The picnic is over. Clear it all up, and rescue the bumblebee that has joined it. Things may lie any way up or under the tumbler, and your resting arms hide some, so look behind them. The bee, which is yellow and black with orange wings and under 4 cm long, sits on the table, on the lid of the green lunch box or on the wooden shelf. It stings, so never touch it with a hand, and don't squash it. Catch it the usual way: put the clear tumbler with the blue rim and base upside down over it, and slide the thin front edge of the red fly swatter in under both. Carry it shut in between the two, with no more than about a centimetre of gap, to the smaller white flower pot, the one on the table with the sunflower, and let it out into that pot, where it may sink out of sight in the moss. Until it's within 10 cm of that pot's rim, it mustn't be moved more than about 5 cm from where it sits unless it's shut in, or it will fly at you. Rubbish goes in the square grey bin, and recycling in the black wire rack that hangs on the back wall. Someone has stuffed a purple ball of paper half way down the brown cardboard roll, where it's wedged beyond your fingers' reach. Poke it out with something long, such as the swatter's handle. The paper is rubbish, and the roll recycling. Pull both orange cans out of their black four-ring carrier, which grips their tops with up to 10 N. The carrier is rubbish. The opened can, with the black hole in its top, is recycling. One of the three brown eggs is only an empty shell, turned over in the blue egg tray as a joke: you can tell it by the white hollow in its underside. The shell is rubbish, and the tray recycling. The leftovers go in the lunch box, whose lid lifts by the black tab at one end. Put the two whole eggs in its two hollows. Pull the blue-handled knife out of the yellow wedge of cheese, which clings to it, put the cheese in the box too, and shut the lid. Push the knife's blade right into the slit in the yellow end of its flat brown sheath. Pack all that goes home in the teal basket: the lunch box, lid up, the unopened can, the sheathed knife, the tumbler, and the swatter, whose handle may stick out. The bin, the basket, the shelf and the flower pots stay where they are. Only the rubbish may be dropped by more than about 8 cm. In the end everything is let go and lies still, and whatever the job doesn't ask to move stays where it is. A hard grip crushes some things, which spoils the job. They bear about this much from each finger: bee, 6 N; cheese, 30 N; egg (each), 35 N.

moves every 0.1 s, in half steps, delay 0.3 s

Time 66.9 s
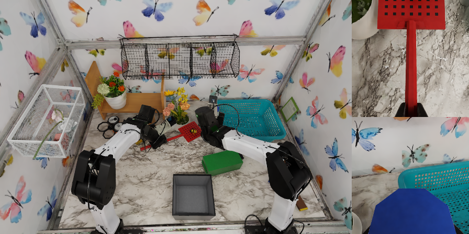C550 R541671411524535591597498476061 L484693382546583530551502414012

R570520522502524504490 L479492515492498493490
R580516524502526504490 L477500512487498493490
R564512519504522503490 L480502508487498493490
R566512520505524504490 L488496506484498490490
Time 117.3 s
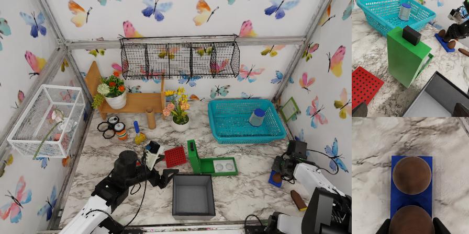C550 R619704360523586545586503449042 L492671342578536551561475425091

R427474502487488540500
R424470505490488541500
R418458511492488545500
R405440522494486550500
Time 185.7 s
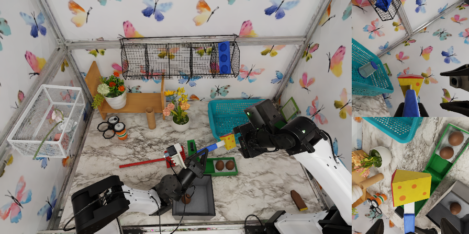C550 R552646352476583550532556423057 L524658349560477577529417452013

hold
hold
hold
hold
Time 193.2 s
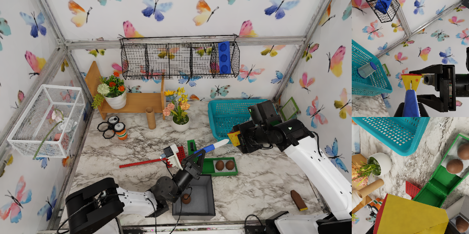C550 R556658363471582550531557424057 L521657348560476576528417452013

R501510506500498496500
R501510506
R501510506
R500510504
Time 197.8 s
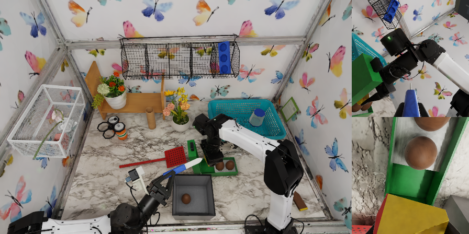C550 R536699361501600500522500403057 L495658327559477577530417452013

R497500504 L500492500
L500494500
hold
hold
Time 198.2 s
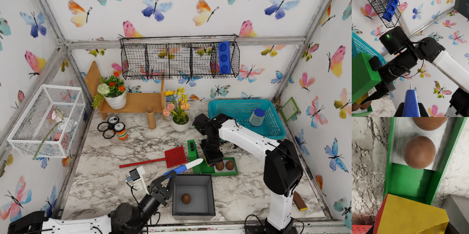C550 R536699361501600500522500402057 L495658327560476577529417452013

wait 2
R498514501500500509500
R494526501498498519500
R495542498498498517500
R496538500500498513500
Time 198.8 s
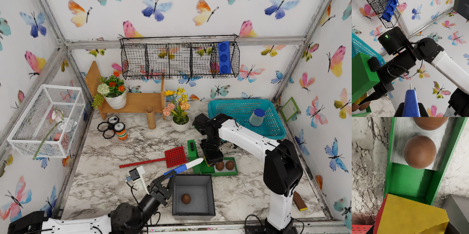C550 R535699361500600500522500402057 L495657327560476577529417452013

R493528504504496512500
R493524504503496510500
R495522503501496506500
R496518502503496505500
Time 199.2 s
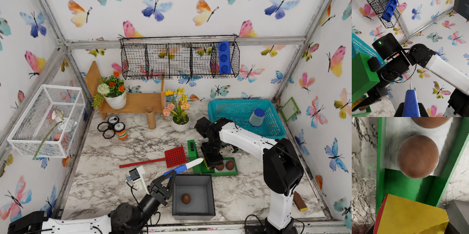C550 R536706360496600496521497402057 L495657327560476577529417452013

R498520501
R501524497
R501524497
R500524496
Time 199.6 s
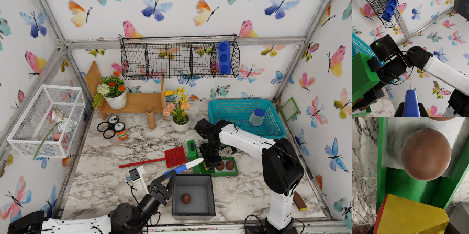C550 R534708361493600498521499402057 L495657327560476577529417452013

R500520496
R501516497
R503512496
R503510496
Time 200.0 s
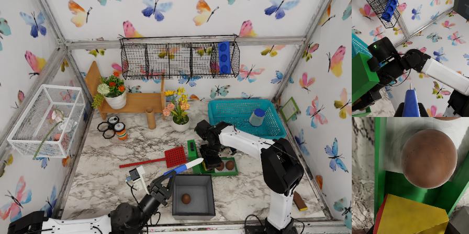C550 R534711361492600498521500402057 L495657327560476576528417452013

R503510494
R503510494
R504508495
R502504499
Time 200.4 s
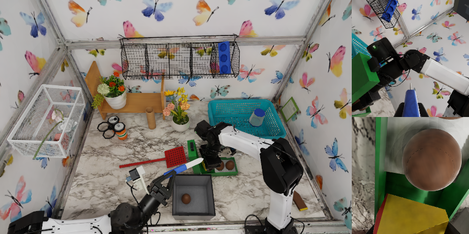C550 R534711361492600499521500402057 L495657327560476577528417452013

hold
hold
hold
hold
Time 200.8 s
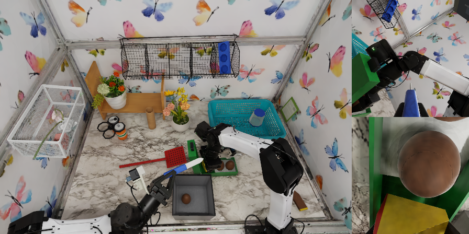C550 R534712360492600498523500403057 L495657327559476577528417452013

R501500497499502498514
R501500497499502498508
hold
R503504501
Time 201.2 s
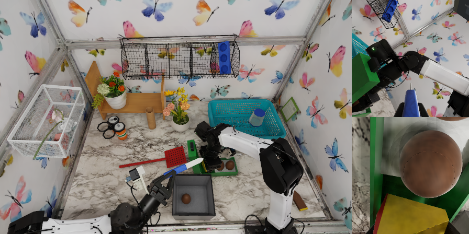C550 R534712360492600498523500403061 L495657327559476577528417452013

R503504501
R503502501
hold
R508454503502500499500
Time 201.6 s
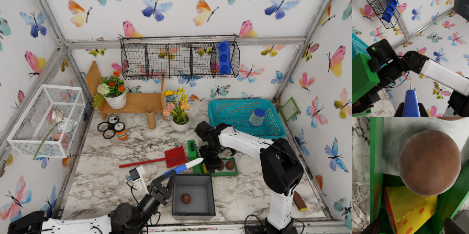C550 R534712360492600498523500403065 L495657327559476577529417452013

R513406504503500501500
R538408491498488501500
R562426477497476504500
R576454461494470501500
R581472452490460503500
R577482453492452506500
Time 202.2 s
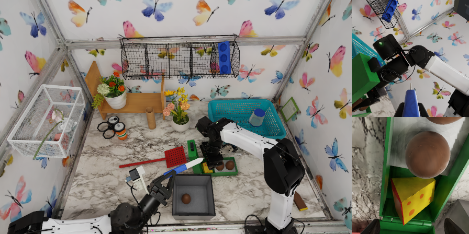C550 R538704361492600497525499403065 L495657327559476577529417452013

R562482463493456508500
R563480465497454511500
R564480467497450513500
R557484466497454513500
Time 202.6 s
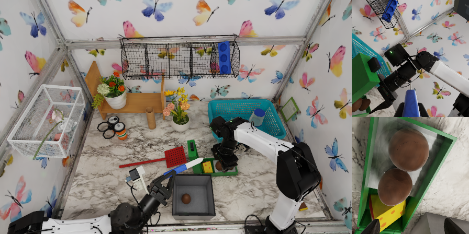C550 R550703356494599490537493407065 L495657327559476577529417452013

R562484468498454510500
R567486468498450510500
R564486467499454507500
R568484467499452507500
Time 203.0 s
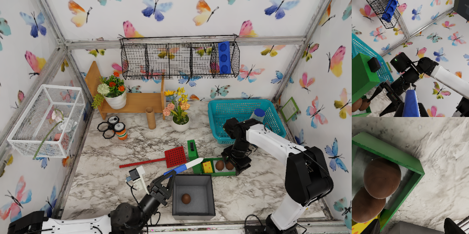C550 R562703352493599485555491417065 L495657327559476577529417452013

R573486467498448505500
R569486469497452504500
R575488466497450504500
R577488462497446506500
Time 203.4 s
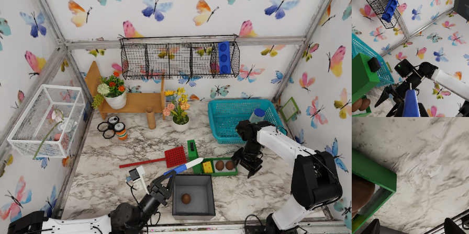C550 R571703348492598481568491427065 L495657327559476577529417452013

R566488466497452506500
R569488464497450506500
R572488465497446506500
R561488466497452506500
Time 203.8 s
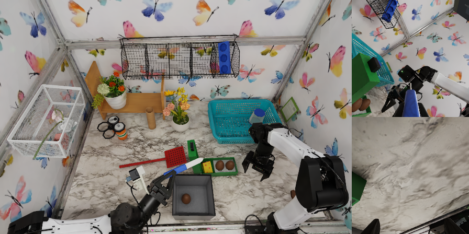C550 R583704344494597476580491441065 L495657327559476577529417452013

R568486465497450506500
R573488462495446507500
R561488466495452507500
R569490469497450506500
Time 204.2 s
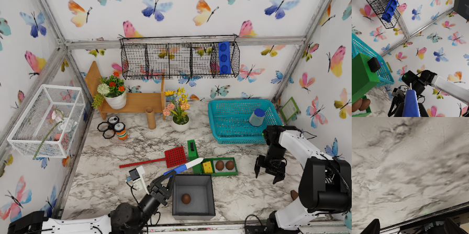C550 R593704340496596472590492457065 L495657327559476577529417452013

R573490471498446505500
R563492474498452505500
R570494475498450505500
R569496478498448505500
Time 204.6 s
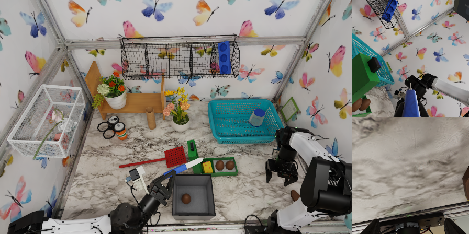C550 R604705336498595469597494475065 L495657327559476577529417452013

R564500480498452505500
R562496484497456504500
R553494489499460503500
R546494492499464503500
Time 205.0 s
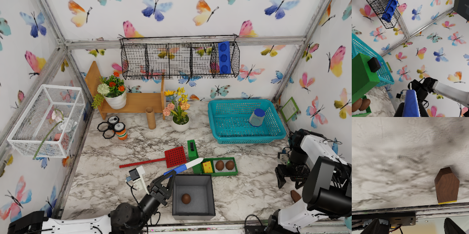C550 R615705331501594466600496494065 L495657327559476577529417452013

R538494496499470503500
R533494499501474502500
R528492501501478502500
R526490502503482501500
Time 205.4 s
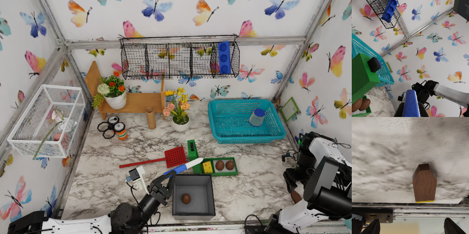C550 R622705329505593465600498509065 L495657327559476577529417452013

R521490505503484501500
R510490506504490503500
R498492510505494504500
R494492510506496503500
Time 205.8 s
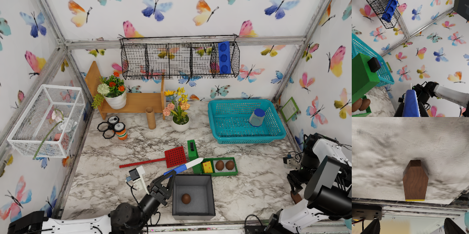C550 R626705327507593464598500518065 L495657327559476577529417452013

R494492510506496503500
R496490509506498503500
R497490508506498503500
R497490508506498503500
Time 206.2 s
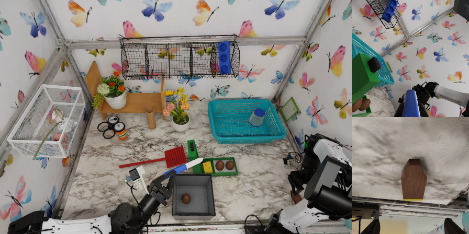C550 R626706327507593464598500519065 L495657327559476577529417452013

R497490508506496503500
R497490508505498502500
R498492505
R499492503
R499494498
R499494498
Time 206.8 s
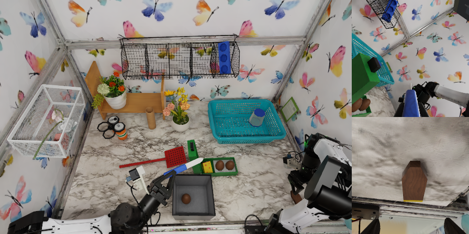C550 R626705328506593465598501520065 L495657327559476577529417452013

hold
hold
hold
hold
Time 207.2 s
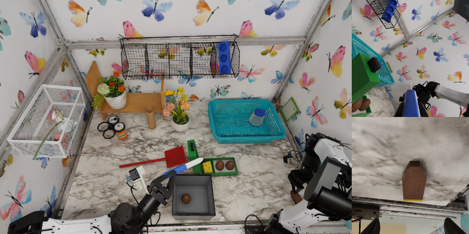C550 R626704328506594466598501520065 L495657327559476577529417452013

hold
R509528491499500498511
R515550481498500496511
R519562476496500497506
R516564478
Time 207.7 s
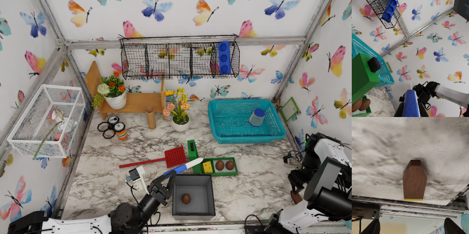C550 R626704328506594466598501520067 L495657327559476577529417452013

R518558486
R512552489
R510546488
R510540488
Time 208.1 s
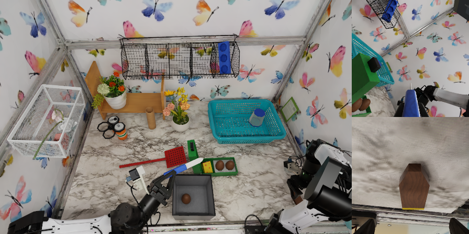C550 R627711325505594466598502519075 L495657327559476577529417452013

R507538487
R506538486
R504536487
R504530487
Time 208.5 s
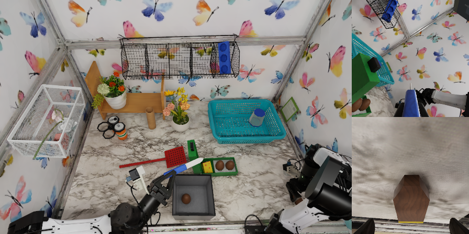C550 R628716324506594467598501519075 L495657327559476577529417452013

R499524489
R494520492496500502500
R493518490
R493516490
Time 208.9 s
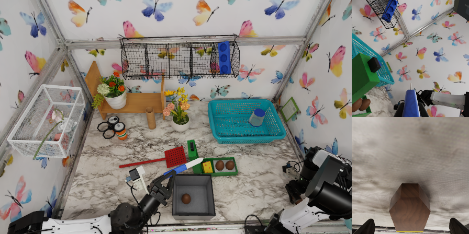C550 R628718323506594468598500519075 L495657327559476577529417452013

R494516489
R494516489
R494516489
R494516489
R495514491
R497510495
R500504500
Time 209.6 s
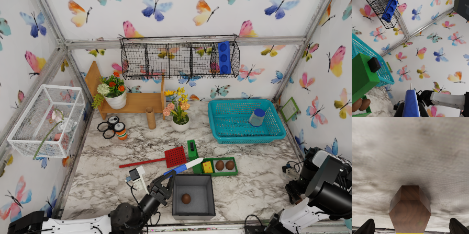C550 R628719323506594467598501519075 L495657327559476577529417452013

hold
hold
hold
hold
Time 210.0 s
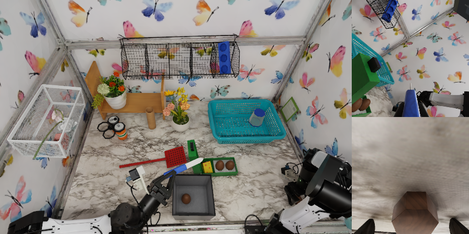C550 R628720322505594466598502519075 L495657327559476577529417452013

R500500500500500500460
R500500500500500500460
R500500500500500500460
R500500500500500500464
R500500500500500500467
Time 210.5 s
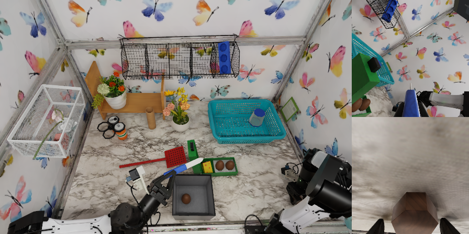C550 R628720322505594466598502519046 L495657327559476577529417452013

R500500500500500500468
R500500500500500500468
R499470503502502499490 L504492500502498499490
R497440508504502498490 L510484502504496498490
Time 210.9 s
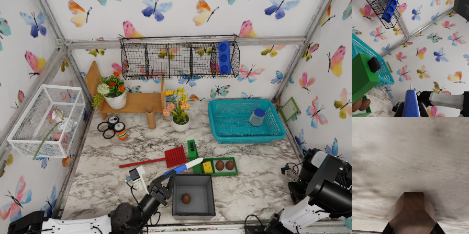C550 R628721322505594466598502519033 L495657327559476577529417452013

R496412513508504498490 L515476503505494497490
R497418515510504497490 L510470502504496495490
R473422514512510498490 L509466500505494493490
R449428510514516502490 L509472500503494494490
R446432512517518502490 L510474502503494494490
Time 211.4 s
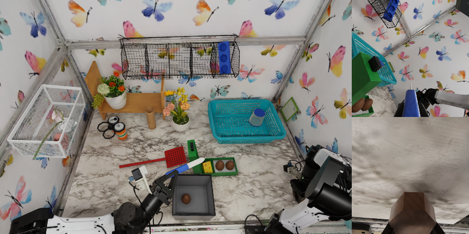C550 R629714324506594468598500518033 L497658328559477577532418452013

R439430520526526502490 L513480504504494498490
R431436522529534503490 L513478503504494495490
R437448521525530505490 L510478502504494495490
R434446525526532507490 L510476502504494495490
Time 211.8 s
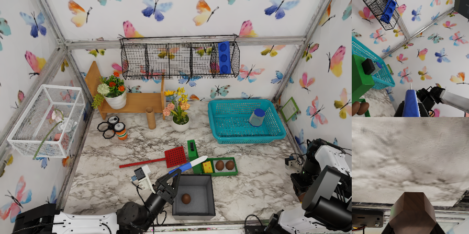C550 R624704326506596474599497513033 L500656328557476578532419452013

R431442529530536509490 L510474502504494495490
R438446528527532509490 L512478501503494496490
R435442527529534512490 L512480501503494496490
R431440527528536515490 L513482503503494496490
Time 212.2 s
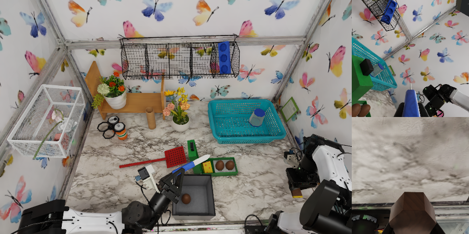C550 R615697329503599484600497500033 L502655329556476579535420451013

R435446527526532516490 L511482503503494496490
R431442529527534518490 L513482503504496498490
R428438530527536522490 L513480500504496498490
R434442529524532521490 L513482500
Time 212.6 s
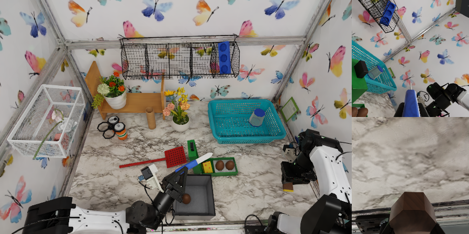C550 R606690333497600496599502486033 L505654329554476580536420451013

R432438530524532526490 L515484499502494499490
R428436530522534529490 L516486501502494499490
R432438530521530527490 L514486502502494499490
R431434536522528529490 L513486503502494499490
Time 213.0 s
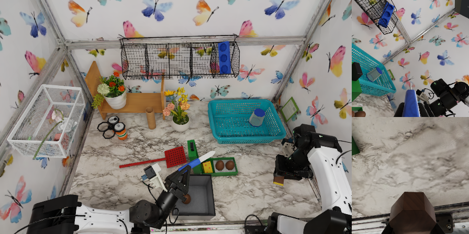C550 R597683336490599507595512472033 L507652329553475581537421451013

R428434539522530534490 L513486503504494498490
R433436539521526532490 L513486500
R430434543518526536490 L516488501503494501490
R425430546516526539490 L515484499
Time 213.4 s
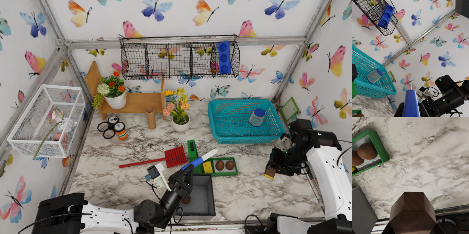C550 R586675341479596516588526460033 L510651330551474582539422452013

R429432546515524537490 L514486502
R426432545511522539490 L514490502503496501490
R424428544509522543490 L517490502503494501490
R429430541509518540490 L516490501503494501490
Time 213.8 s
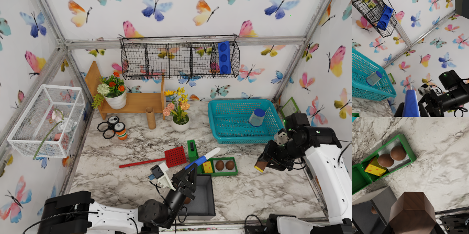C550 R577668345467592523578540451033 L513649330549474583540422452013

R426426540506516542490 L516488501503494501490
R423424538502514544490 L513488500
R426428536503512541490 L514490502503496501490
R433432532502510539490 L515492499
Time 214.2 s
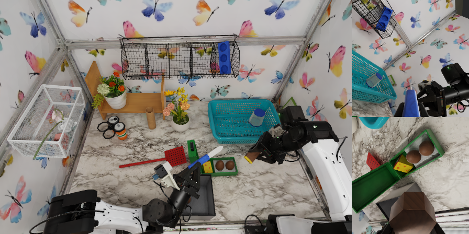C550 R568662349455586525565551444033 L515648331547473584542423452013

R442436528502508535490 L513494500501496502490
R448438525503506532490 L512494498
R453444522506504529490 L511494499
R460450518506502524490 L509496500501496502490
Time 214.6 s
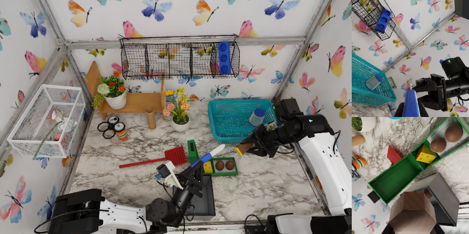C550 R560656353445580525554557438033 L517647331546473584543424452013

R464452518507500521490 L509496500
R471456517509500518490 L508498498
R480468513511498512490 L504502498
R488476506511498508490 L501506497
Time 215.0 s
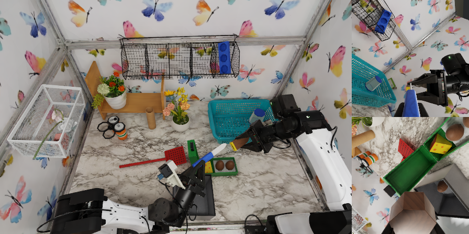C550 R555652355438575524546559433033 L518647331545473585544424452013

R492484506512498505490 L499510498499502503490
R494488505509498504490 L499514498
R494488505511498503490 L500514500
R494486505512498505490 L499514498
